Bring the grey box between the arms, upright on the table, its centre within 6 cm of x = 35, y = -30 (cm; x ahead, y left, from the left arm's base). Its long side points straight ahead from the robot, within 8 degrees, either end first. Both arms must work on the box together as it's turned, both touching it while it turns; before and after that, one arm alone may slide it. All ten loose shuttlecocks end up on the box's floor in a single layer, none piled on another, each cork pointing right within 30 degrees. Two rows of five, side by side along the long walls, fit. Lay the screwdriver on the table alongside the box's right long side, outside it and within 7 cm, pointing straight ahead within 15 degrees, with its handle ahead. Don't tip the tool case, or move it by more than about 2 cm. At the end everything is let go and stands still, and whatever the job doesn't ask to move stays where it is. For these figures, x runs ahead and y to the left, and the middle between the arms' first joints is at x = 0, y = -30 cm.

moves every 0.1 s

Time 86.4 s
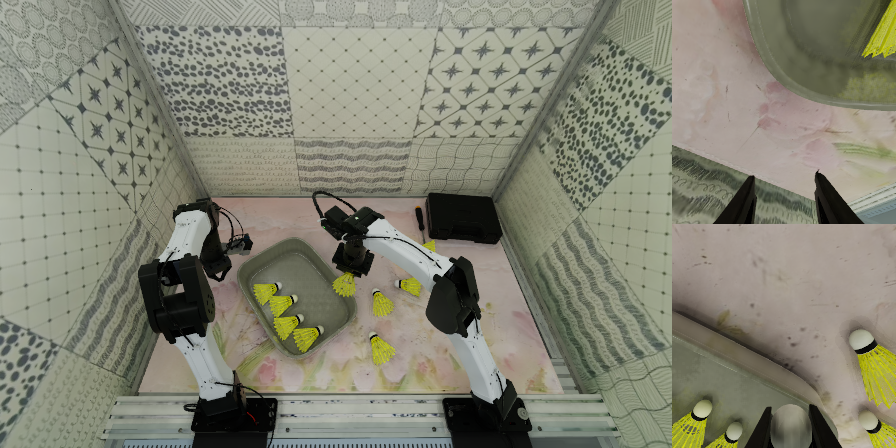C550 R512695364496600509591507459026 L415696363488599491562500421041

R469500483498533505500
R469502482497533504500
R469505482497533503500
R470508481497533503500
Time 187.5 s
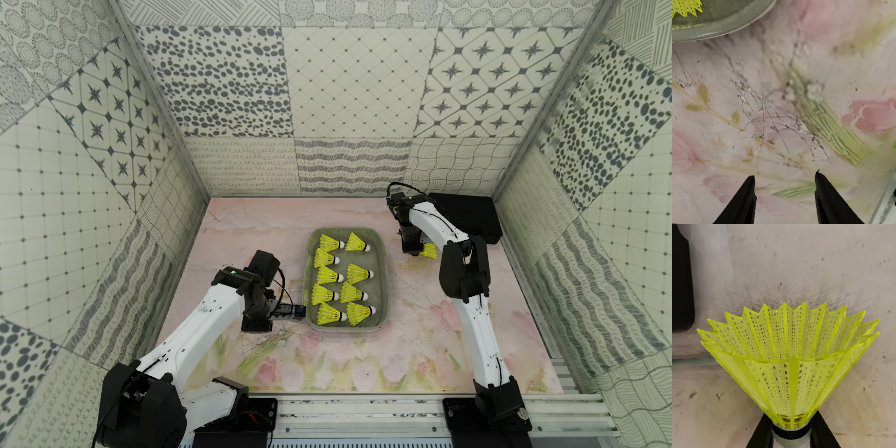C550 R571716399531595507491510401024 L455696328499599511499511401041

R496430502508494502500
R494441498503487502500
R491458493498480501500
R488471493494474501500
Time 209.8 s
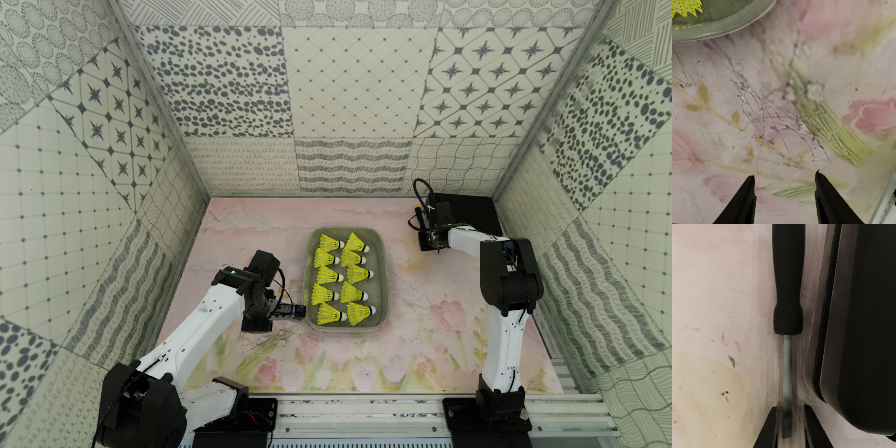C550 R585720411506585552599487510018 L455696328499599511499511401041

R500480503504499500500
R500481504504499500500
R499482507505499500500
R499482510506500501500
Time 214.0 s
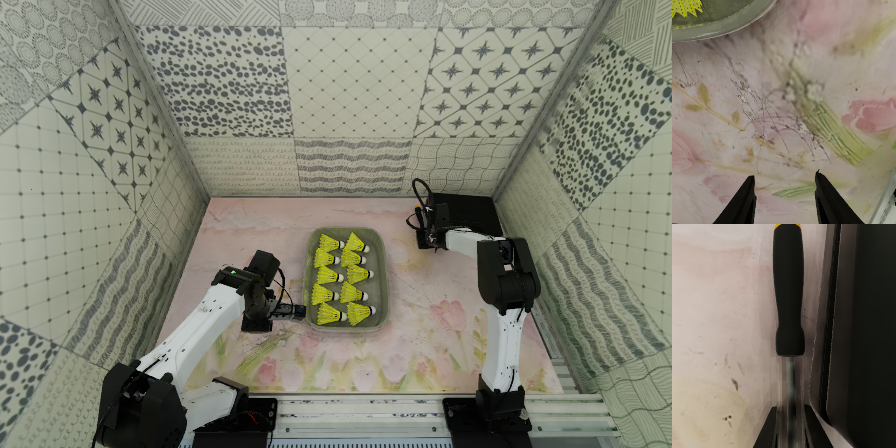C550 R584719415507581559599487507018 L455696328499599511499511401041

R501504497
R501505496
R501506496
R501506496498500500493
R501506495498500500493
R501505495498499500490
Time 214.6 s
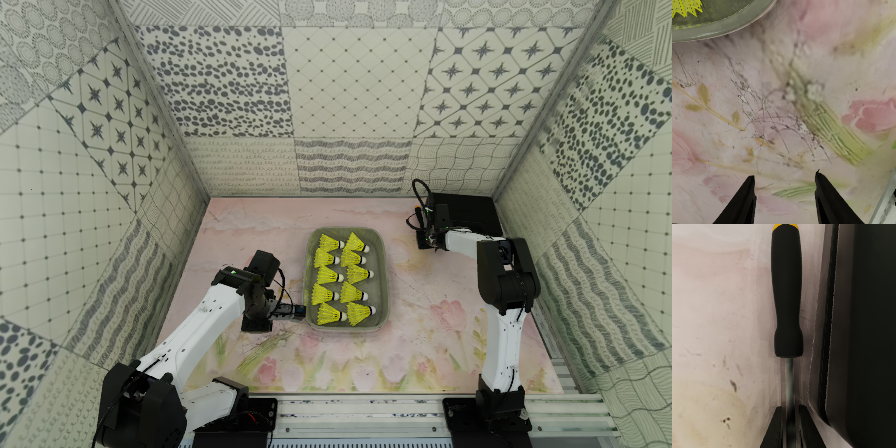C550 R585720416508580560599486506010 L455696328499599511499511401041

R501505495497499500492
R500505495497499500495
R500505495497499500495
R500505495497499500495
R500505495497499500495
R500505495497499500495
R500505495497499501495
R500504495
R500504496
R500503496
R501504496
R500504496
R500503496
R494495490498500502495
R487487483498500503495
R479482472498500505495
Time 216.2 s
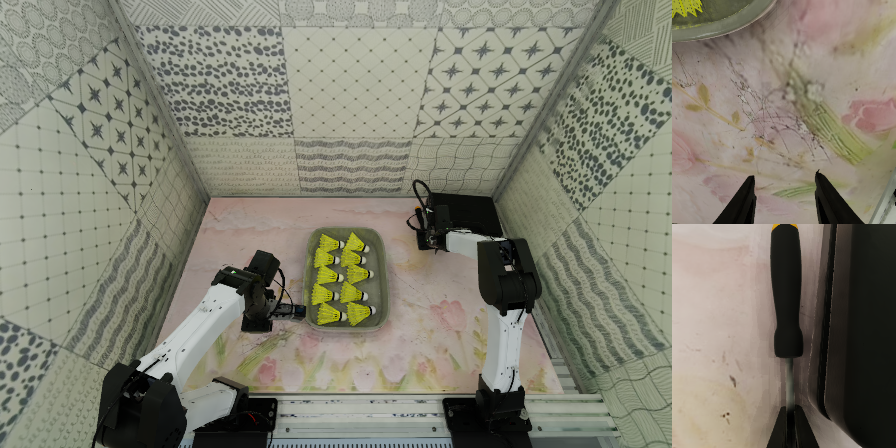C550 R585720413508581559599487506006 L455696328499599511499511401041

R474476464499501508495
R471474469501500508495
R471474471503501510495
R471475473506501512495
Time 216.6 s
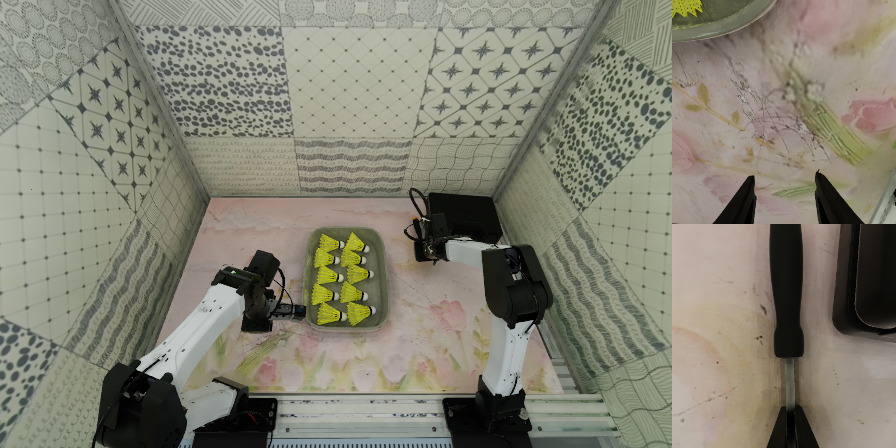C550 R579720399505585552599491505006 L455696328499599511499511401041

R474475477507502512495
R472474478509502513495
R470473480510502514495
R471473483510501514514
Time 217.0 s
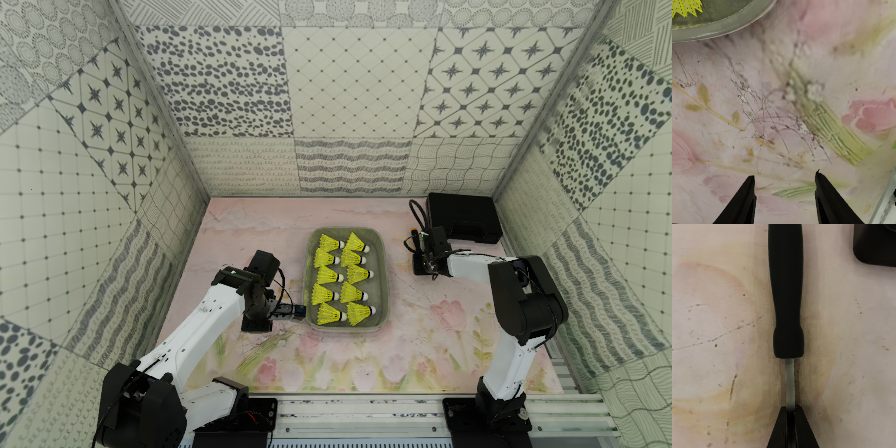C550 R574720386500586551600498502007 L455696328499599511499511401041

R470473483510501515495
R469473483511502516494
R470472485511502515495
R469472484511502515495
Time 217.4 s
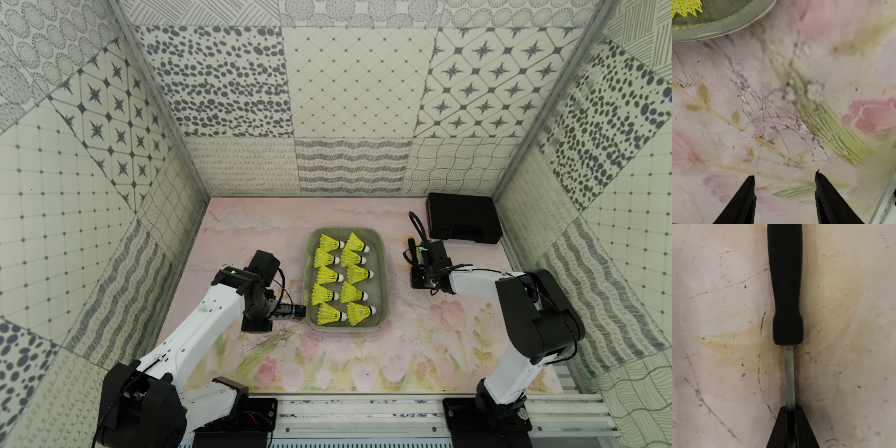C550 R569720374494586550600507500006 L455696328499599511499511401041

R468473483511502516495
R471472486512502515495
R471474487511502515495
R472476491511503514495
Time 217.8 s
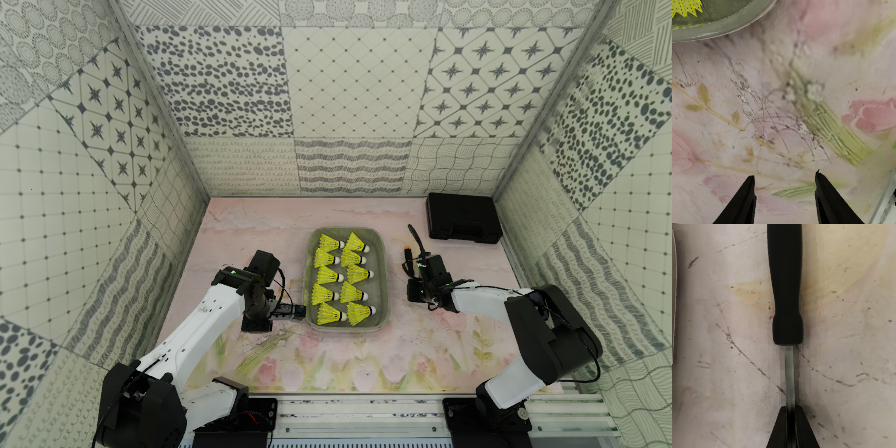C550 R564720364487585550599515499006 L455696328499599511499511401041

R473477493511502514495
R476478497511502512495
R479481501510502510495
R480483503509501509495
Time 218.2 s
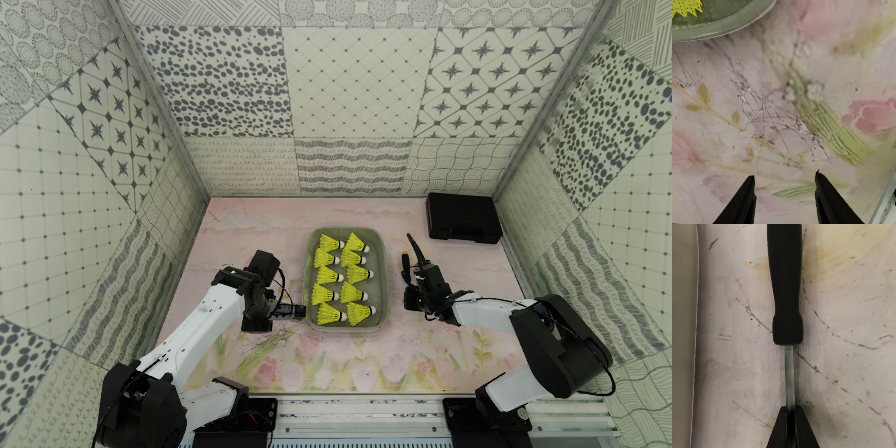C550 R560720359484583553598520497006 L455696328499599511499511401041

R481485503509501508495
R483486503508500508495
R483488502507499507495
R483490500506499507495
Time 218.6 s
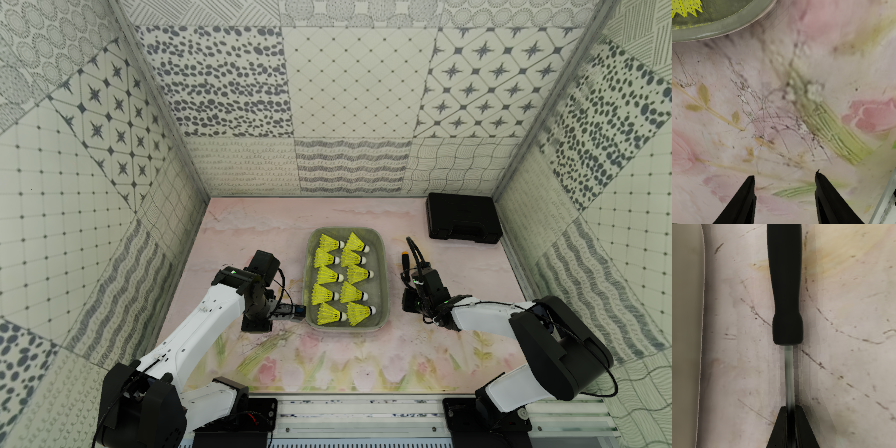C550 R559720358484581556597522496006 L455696328499599511499511401041

R482492499505498506495
R482494498504498506495
R484494498503498506495
R486494498502498506495
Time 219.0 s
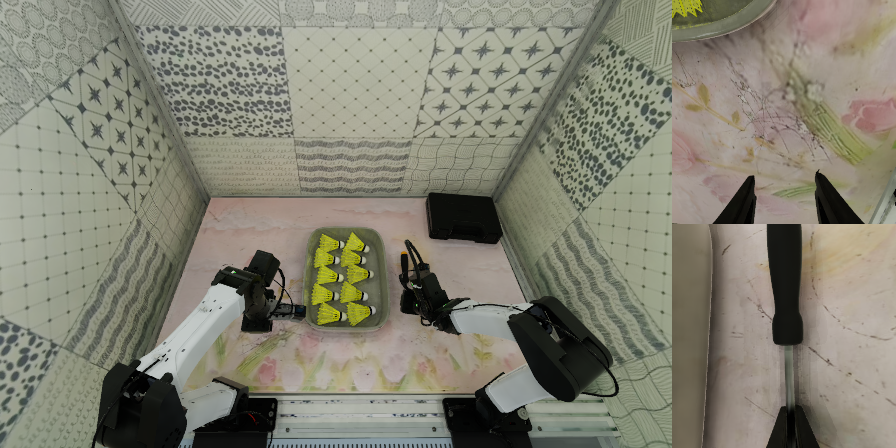C550 R558719358484580558597523496006 L455696328499599511499511401041

R487494499502498505495
R487494499502497505495
R487494499502497505495
R487494499502497505495
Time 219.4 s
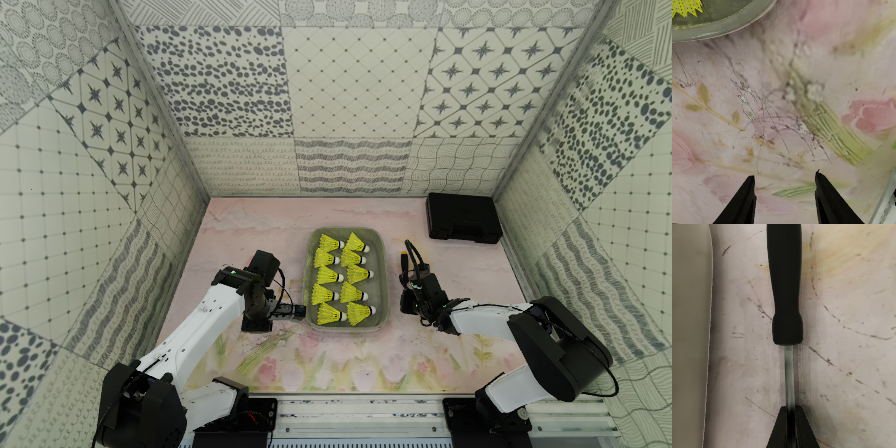C550 R557719358484579559597523495006 L455696328499599511499511401041

R487494499502497505495
R487494499501497505495
R487494499501497505495
R487490499501497505495
R489485499501497504495
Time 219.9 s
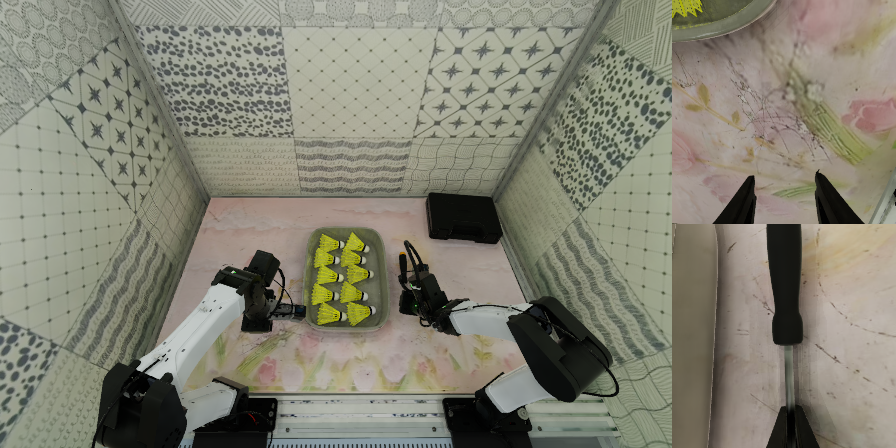C550 R556719357482580558597524497006 L455696328499599511499511401041

R489486500502498503495
R488487503503498502495
R490489507504499502495
R492491508504500503495
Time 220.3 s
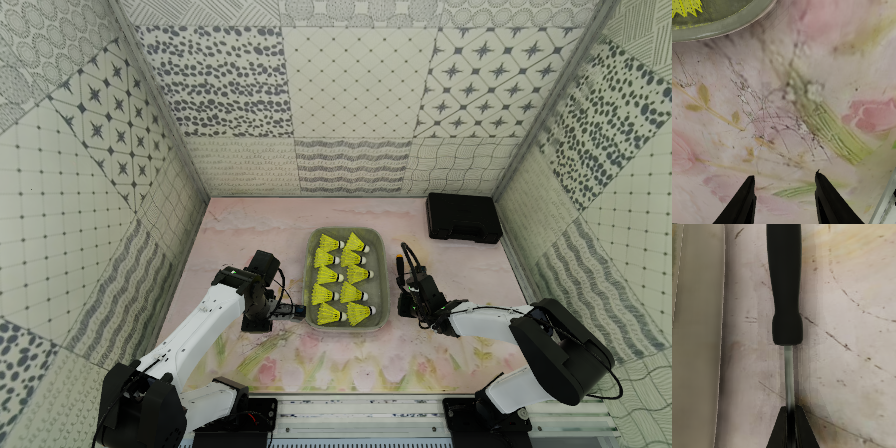C550 R555719355481581556597524498006 L455696328499599511499511401041

R494492509504500503495
R494493509504500503495
R494493509504500503495
R494493509504500503495
R495493509504500502495
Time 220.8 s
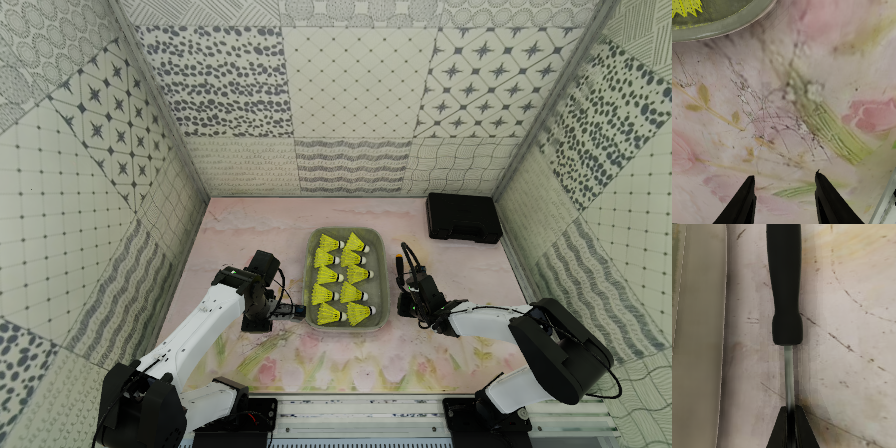C550 R554719355480580556597525499006 L455696328499599511499511401041

R495493509504500502495
R495493508504500502495
R495493508504500502495
R496493508503500502495
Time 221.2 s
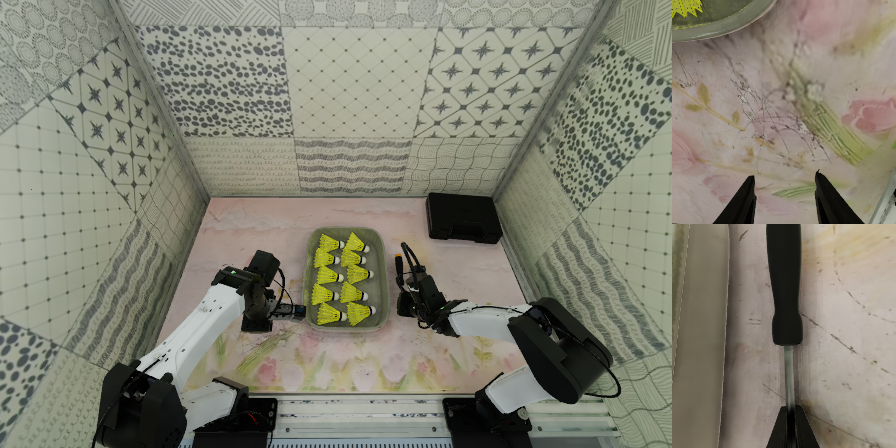C550 R554719355480580557597525499006 L455696328499599511499511401041

R496493507503500502495
R497493507503500501495
R497493507503501501495
R497493506503500501495
R497494506503500501495
R498494506503500501495
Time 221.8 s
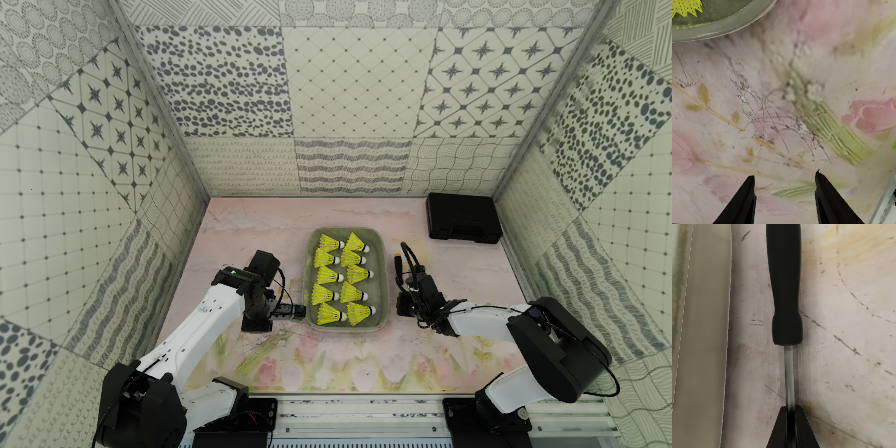C550 R553719356479580557597526499006 L455696328499599511499511401041

R498494505
R498494505
R498495504
R499496503
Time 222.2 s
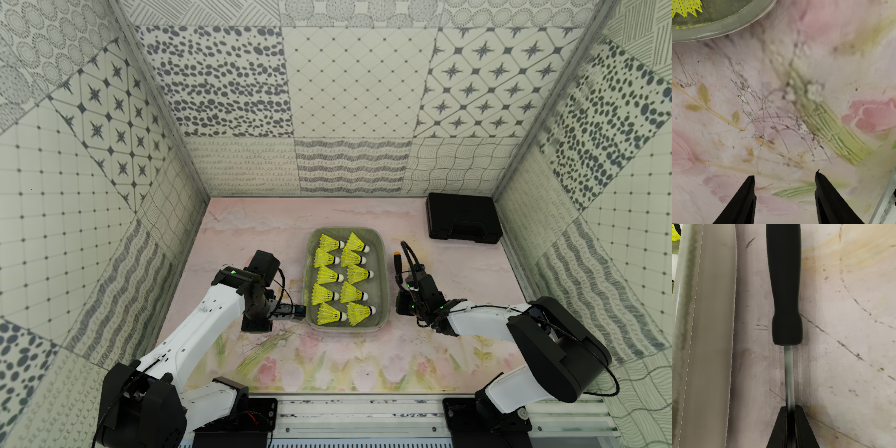C550 R553719357478579558596527500006 L455696328499599511499511401041

R500497502
R501498501
hold
R501498501498501500495
R501497501495501500495
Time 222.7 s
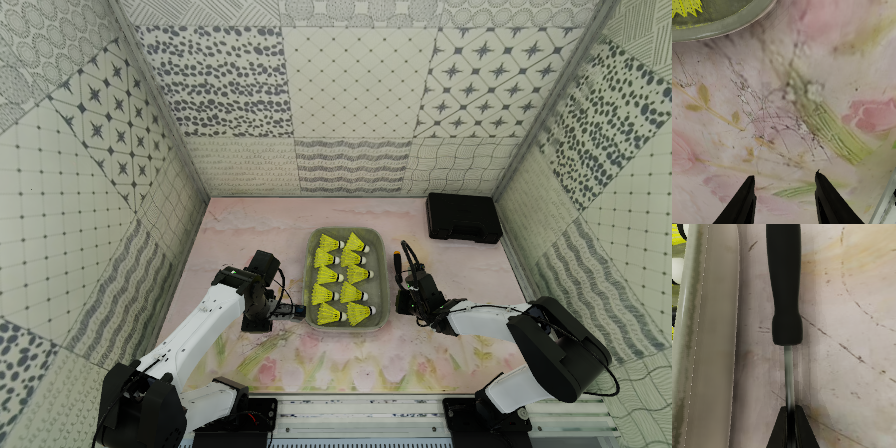C550 R552718357478578558596527500006 L455696328499599511499511401041

R501498500493501500495
R502502496490500500495
R504506493491500499495
R505509491492500499495
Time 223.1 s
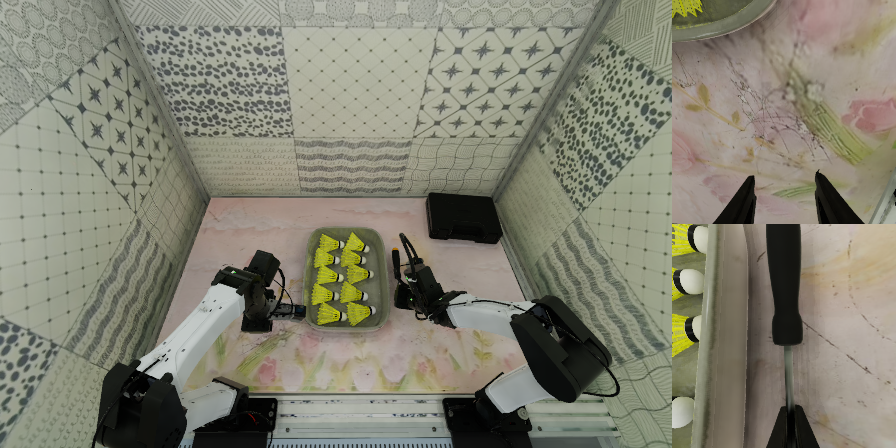C550 R551715359478580556596528499006 L455696328499599511499511401041

R505509491493500499515
R504509492494500499515
R504507494495500499512
R504507494496500499500
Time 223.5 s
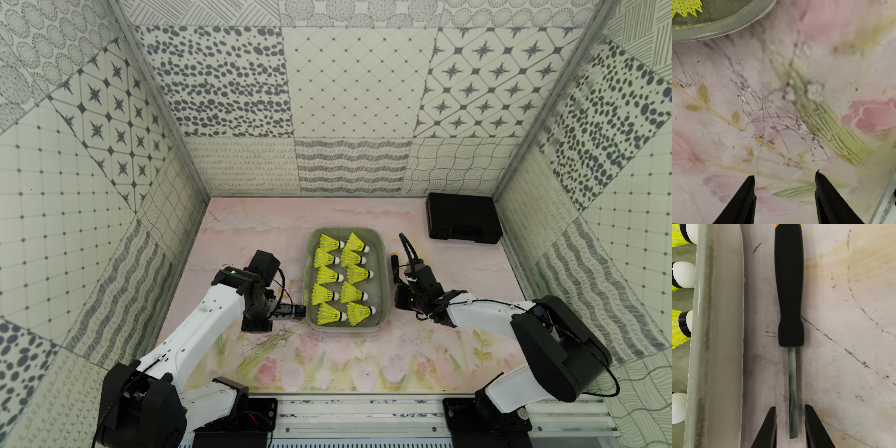C550 R552716358478582553596527499020 L455696328499599511499511401041

R503507495497501499500
R502505496
R505493495
R507481493
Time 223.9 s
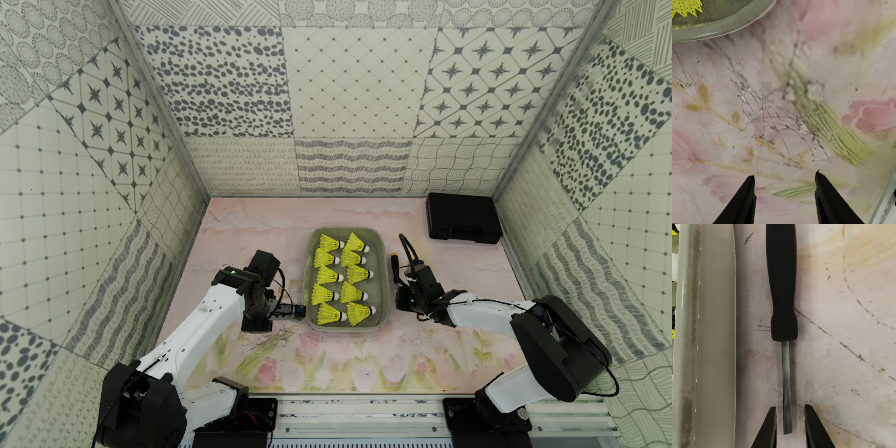C550 R553717356479584551596526497020 L455696328499599511499511401041

R515463493498500499500
R521448495499500499500
R531446495496500496507
R538454489492499492507
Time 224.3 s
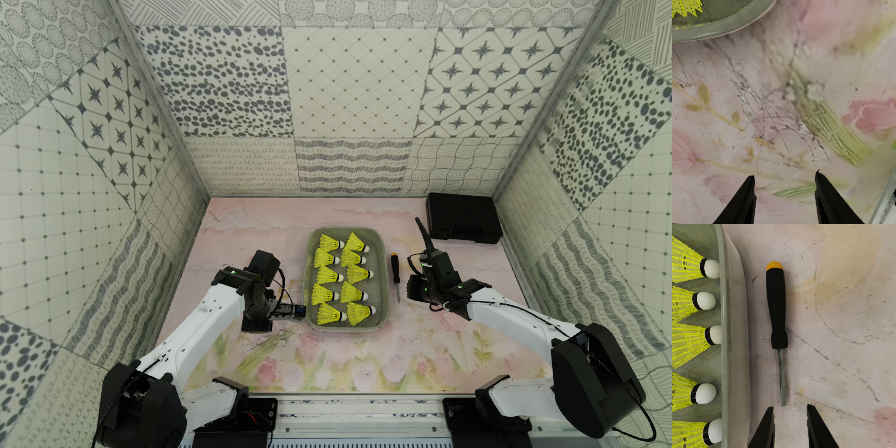C550 R560700358480583553596527493025 L455696328499599511499511401041

R538467485489497490507
R535474482488496489500
R522486483491495492500
R511494485494495495500
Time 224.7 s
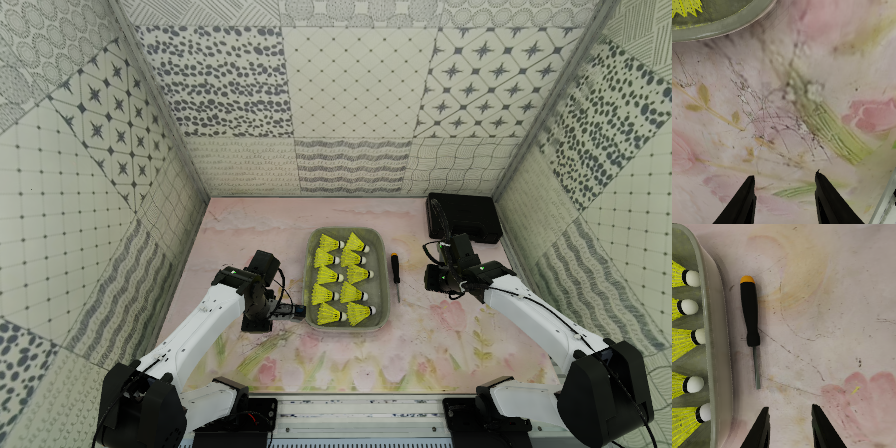C550 R569692357487588545598519491030 L455696328499599511499511401041

R504499488496496497500
R502498493499497498500
R501496497
R500495499
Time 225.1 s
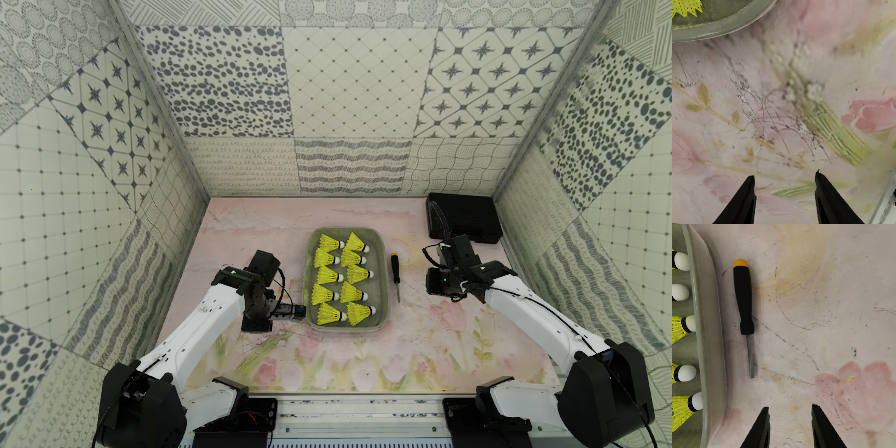C550 R570693354488590542598517492030 L455696328499599511499511401041

R500495500
R500496500
hold
hold
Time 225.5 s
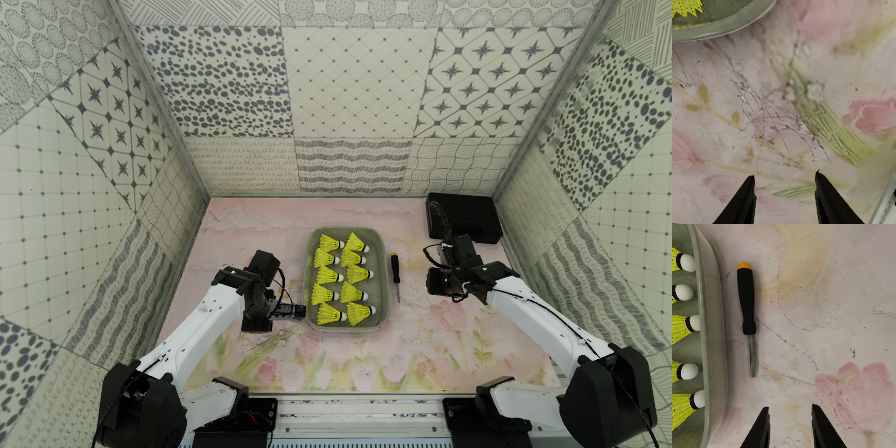C550 R570692354487589543598517494030 L455696328499599511499511401041

hold
hold
hold
hold
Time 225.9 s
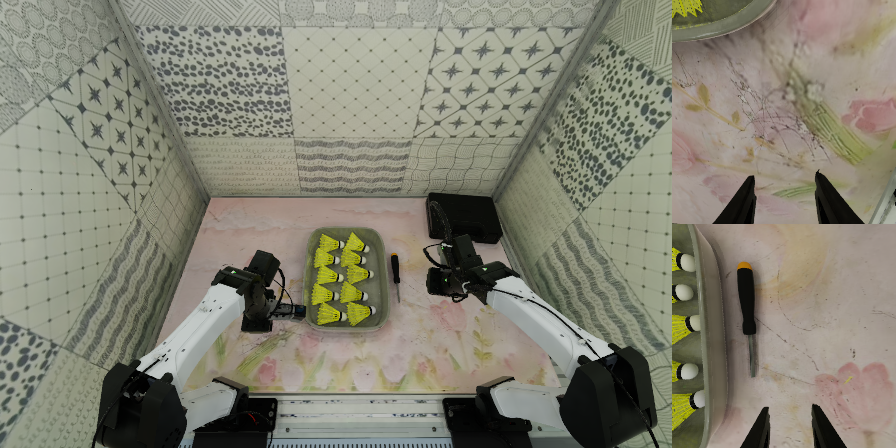C550 R570692354487589543598517494030 L455696328499599511499511401041

hold
hold
hold
hold
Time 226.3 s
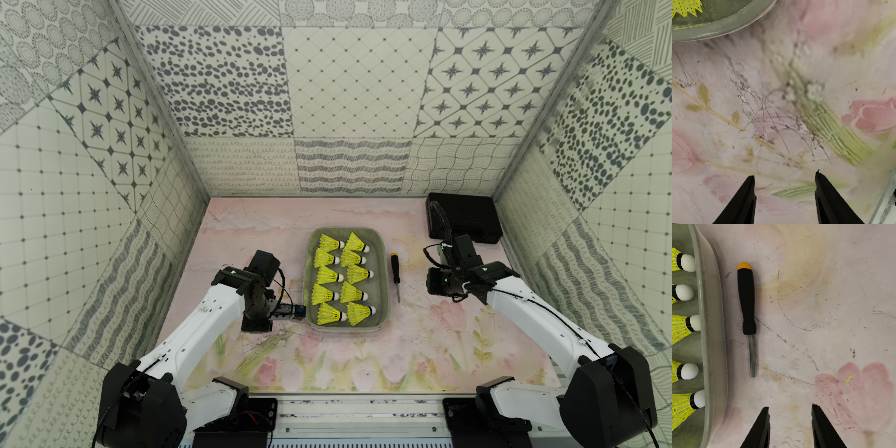C550 R570692354487589543598517494030 L455696328499599511499511401041

hold
hold
hold
hold
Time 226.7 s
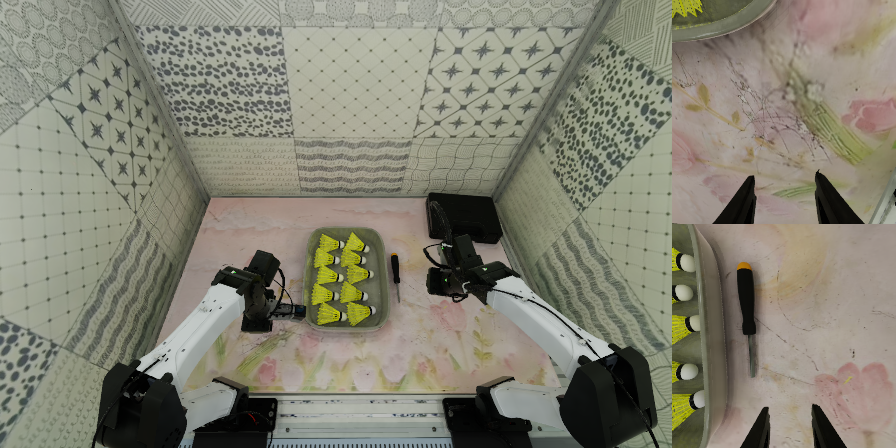C550 R570692354487589543598517494030 L455696328499599511499511401041

done
